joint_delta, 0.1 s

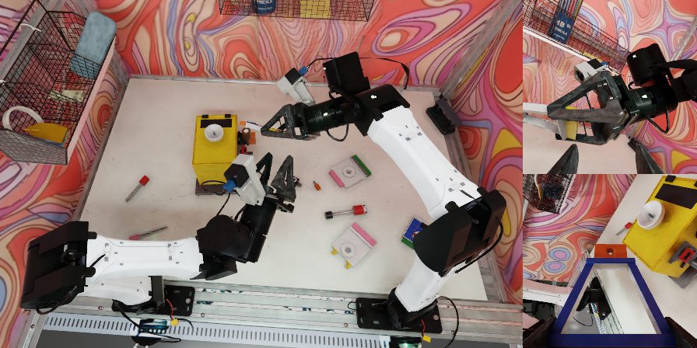R joints 28 104 105 -51 -54 16, 324 26 296, -5 89 -46, 52 -37 -77, 78. L joints -74 75 38 61 -54 -8, 228 13 335, 93 -29 23, -37 -82 45, 46. Camera -87 24 853, 48 3 -88, 6 -100 0

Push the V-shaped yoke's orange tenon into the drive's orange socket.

R482522463618509383458 L496490512483496499500
